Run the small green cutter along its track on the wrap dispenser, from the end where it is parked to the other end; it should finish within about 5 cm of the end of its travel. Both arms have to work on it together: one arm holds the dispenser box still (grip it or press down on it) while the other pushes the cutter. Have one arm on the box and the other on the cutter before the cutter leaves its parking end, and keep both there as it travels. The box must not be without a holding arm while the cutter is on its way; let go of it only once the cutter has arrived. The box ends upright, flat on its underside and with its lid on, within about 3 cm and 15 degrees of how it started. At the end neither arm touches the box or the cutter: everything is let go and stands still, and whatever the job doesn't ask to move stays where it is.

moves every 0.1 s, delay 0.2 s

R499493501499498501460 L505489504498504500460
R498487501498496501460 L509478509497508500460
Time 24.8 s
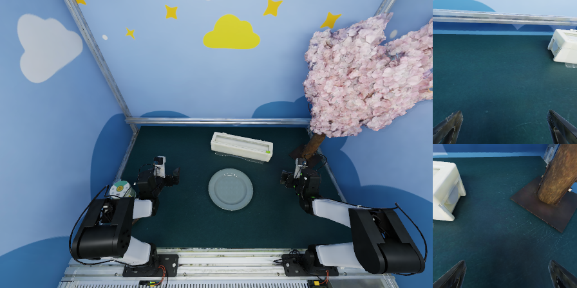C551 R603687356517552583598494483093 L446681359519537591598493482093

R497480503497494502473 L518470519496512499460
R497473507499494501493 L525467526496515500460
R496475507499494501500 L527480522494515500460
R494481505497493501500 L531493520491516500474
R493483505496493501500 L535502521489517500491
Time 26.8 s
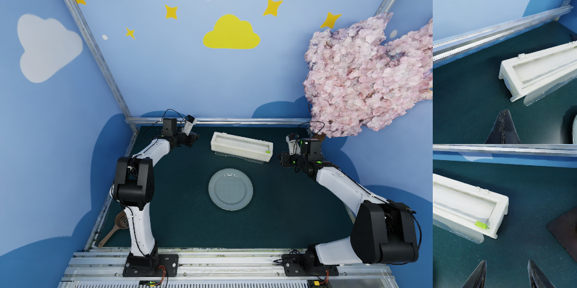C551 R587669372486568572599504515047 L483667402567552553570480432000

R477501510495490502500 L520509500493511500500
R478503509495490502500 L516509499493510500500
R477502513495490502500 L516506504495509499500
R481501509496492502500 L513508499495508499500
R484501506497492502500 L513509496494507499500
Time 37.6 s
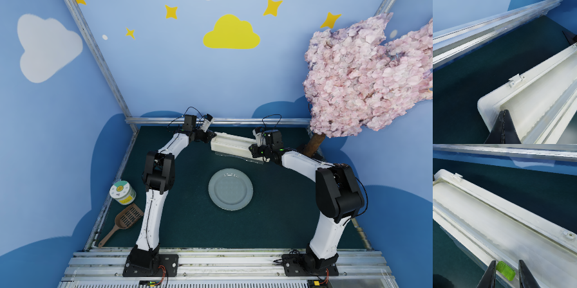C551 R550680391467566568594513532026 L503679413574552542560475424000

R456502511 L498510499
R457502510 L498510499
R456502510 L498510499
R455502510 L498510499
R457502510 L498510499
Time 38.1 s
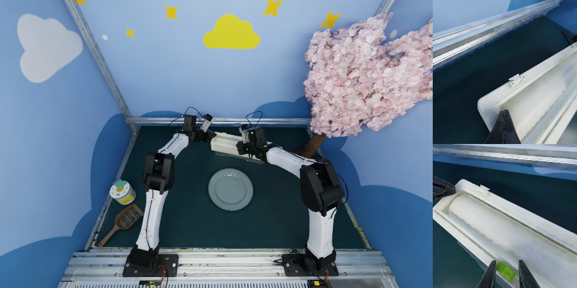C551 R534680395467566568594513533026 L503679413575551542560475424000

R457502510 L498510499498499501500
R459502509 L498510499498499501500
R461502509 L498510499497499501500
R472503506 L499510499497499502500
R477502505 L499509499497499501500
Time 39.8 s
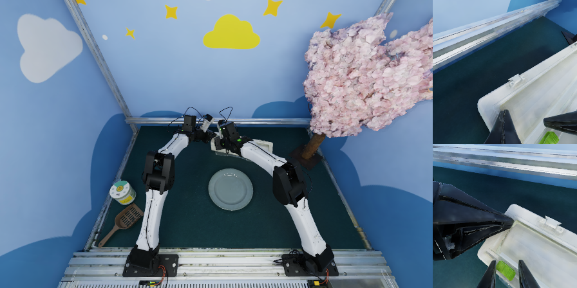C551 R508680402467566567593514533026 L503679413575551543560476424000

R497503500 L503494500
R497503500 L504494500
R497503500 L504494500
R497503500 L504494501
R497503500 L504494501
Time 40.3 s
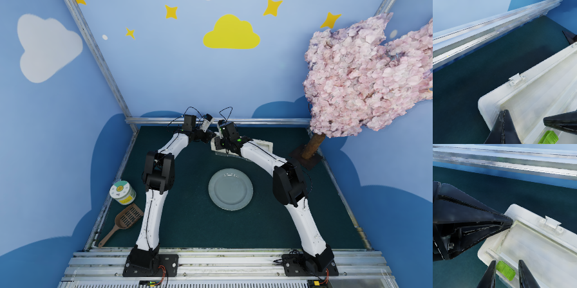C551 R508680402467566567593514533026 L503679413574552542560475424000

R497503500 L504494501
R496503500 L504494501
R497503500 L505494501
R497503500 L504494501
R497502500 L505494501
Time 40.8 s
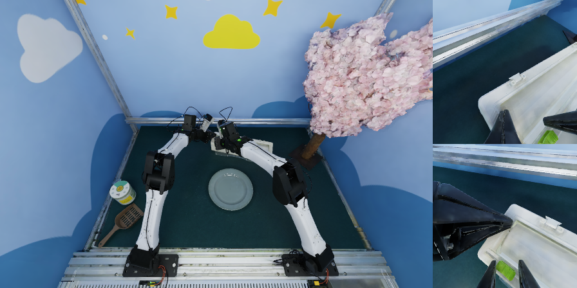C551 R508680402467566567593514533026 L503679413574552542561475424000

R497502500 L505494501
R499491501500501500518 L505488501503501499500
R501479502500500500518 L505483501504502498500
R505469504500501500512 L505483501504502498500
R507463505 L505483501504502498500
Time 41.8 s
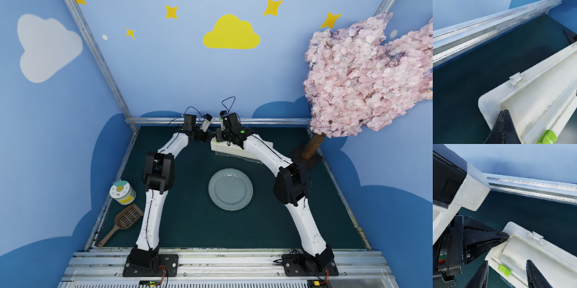C551 R512665405468565569594514530043 L503679413574553542561474425000

R529487509498505499500 L505483502505502498500
R525489507499504499500 L506483501505502498500
R521488507500503500500 L506483501505502498500
R513494503 L502470502503501499500
R506494500 L499457503501500500500
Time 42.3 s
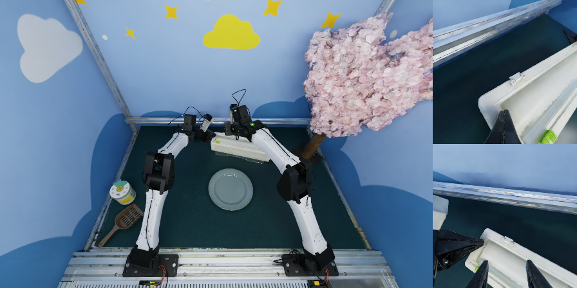C551 R523661410474566571596514523043 L503679413574553542561474425000

R501493499 L495443504502499499500
R499493498 L493432506506500497500
R499493498 L496431506509501495500
R499492498 L493433508511501494500
R499493499 L492440508512501494500
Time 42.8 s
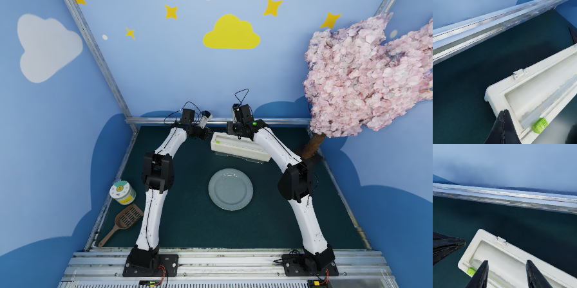C551 R525661410475566570597514522043 L497672412568561540567471431000

R499493499 L492444508512501494500
R499492499 L496445509514502494500
R499493499 L498443510515502494500
R499492499 L501445510516502494500
R499492499 L502446511516503494500
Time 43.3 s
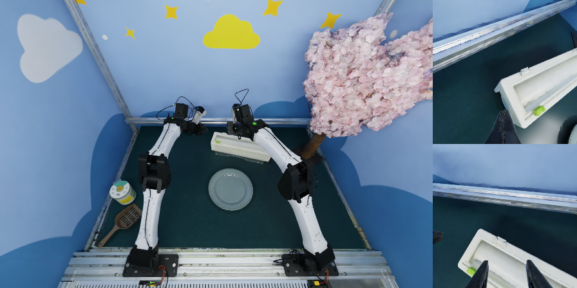C551 R525662410475566570597514522043 L490668413566563541570469436000

R499492499 L502447511517503493500
R499492499 L502445512517503493500
R499492499 L502448512517503493500
R499492499 L503447511517503494500
R499492499 L505446511518503494500
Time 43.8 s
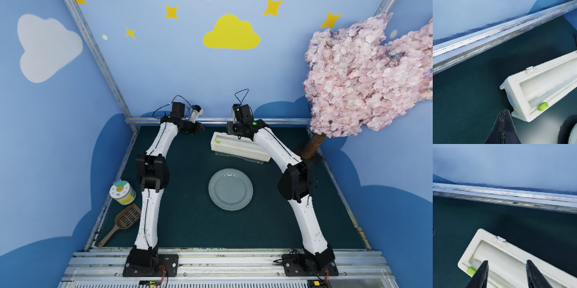C551 R525662410475567570597514522043 L486668413564564542572468438000

R499492499 L508446510518504494500
R499492499 L510446510518504493500
R499492499 L511446510518505493500
R499492499 L511446510518505493500
R499492499 L511446510518505493500
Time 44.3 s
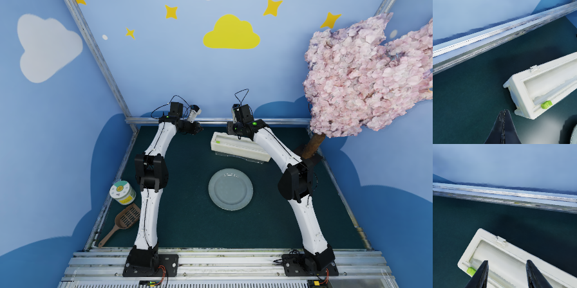C551 R525662410475567570597514522043 L484668414564564543573468439000

R499492499 L512445510518505493500
R499492499 L512446510518505493500
R499492499 L512447509518505494500
R499492499 L511450509517504494500
R499492499 L511450508516504494500
R499492499 L511450508516504494500
R499492499 L511451508516504494500
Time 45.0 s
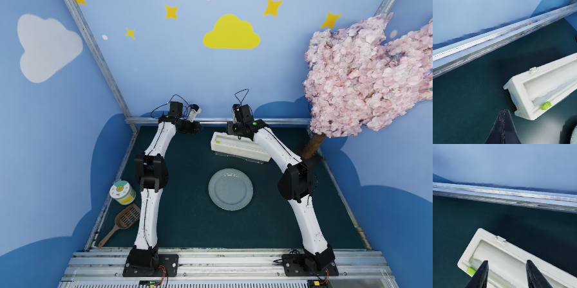C551 R525662410475567570597514522043 L484667414564563543572469438000

R499492499 L511451508516504494500
R499492499 L511451508516505494500
R499492499 L511451508516505494500
R499492500 L511451508516504494500
R499492500 L511454507515504494500
R499493500 L511456506515504494500
R500496499 L511456506515504494500
R500498499 L511456506515505494500
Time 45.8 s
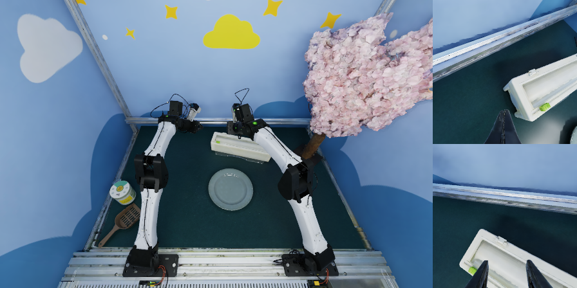C551 R525660410474566571597514522043 L484666415564562544572470438000

R500498499 L511451507515505494500
R500498499 L511449507516504494500
R500498499 L511450507516504494500
R500498499 L511455506515504494500
R500498499 L511454506514504494500
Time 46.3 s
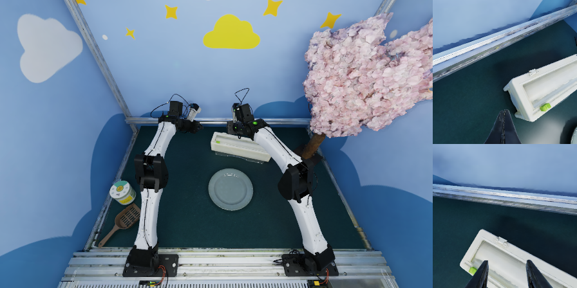C551 R525660410474566570597514522043 L484666415564562544572470438000

R500498499 L511453506515504494500
R500498499 L511452506515504495500
R500498499 L511452506515504494500
R500498499 L511452506515504494500
R500500500 L500500500500500500500
hold
L501497501
L503491505505501498500
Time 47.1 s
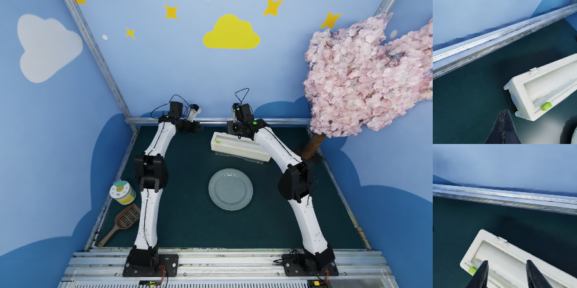C551 R525660410474566570596514522043 L484668413563565542573468440000

L505486507507502497500
L506484509508502497500
L507481510509502496500
L507480510510502496500
L507479511510502496500
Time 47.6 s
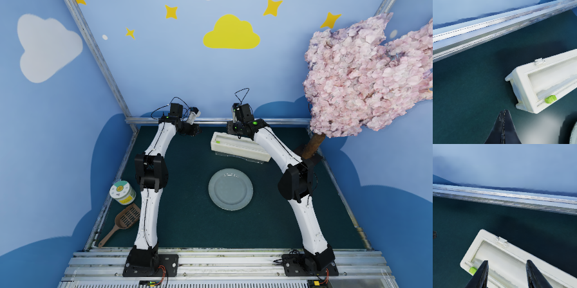C551 R525660410474566570596514522043 L483671412562568540574467442000

L507478511510502496500
L507476511511502496500
L507476511511502496500
L507476511511502496500
R500498501 L507474512511502496500
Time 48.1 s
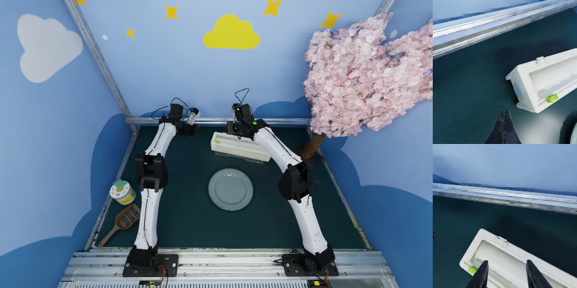C551 R525661410474566570596514522043 L483673412561569539574466442000

R500498500 L507473512511502496500
L507474511511502496500
L507474511511502496500
R500496500 L507474511511502496500
R500495501 L507475510510502496500
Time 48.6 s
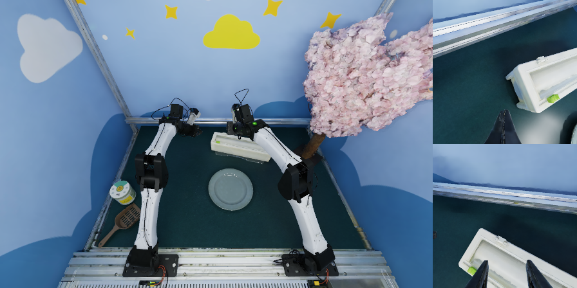C551 R525662410474567570597514522043 L483672412561568540574467442000

R500495500 L507475510510502496500
R500495500 L507476509509502496500
R500495500 L507477508509503496500
R500495500 L507477508509503496500
R500495500 L507477508509502497500
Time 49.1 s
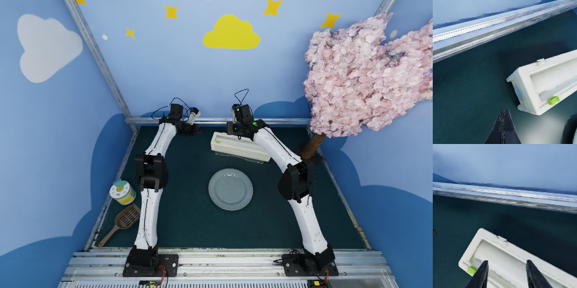C551 R525662410474567570597514522043 L483672413562568541574467442000

R500495500 L506477508508502497500
R500495500 L506477508508502497500
R500495500 L506477508508502497500
R500495500 L506481507507502497500
R500495500 L506484506507502497500
R500495500 L506484506507502497500
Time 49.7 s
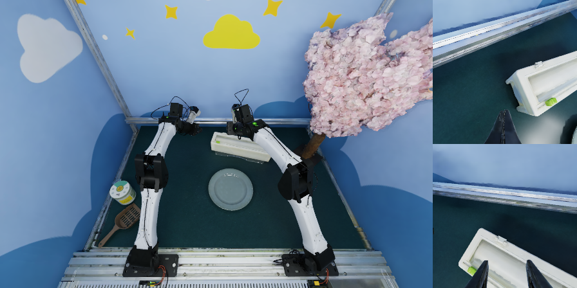C551 R525662410474567570597514522043 L483670413562567542574468441000

R500496500 L506484506507502497500
R500496500 L506484506507502497500
R500496500 L506484506506502497500
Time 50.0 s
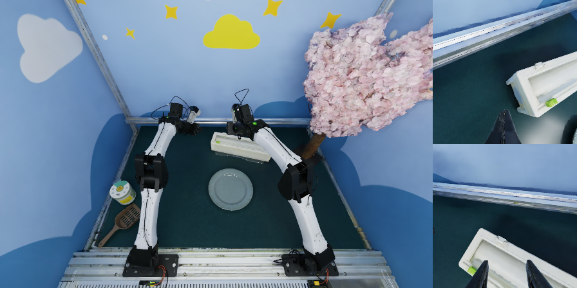C551 R525661410474566570596514522043 L483670413562566542574468441000

done
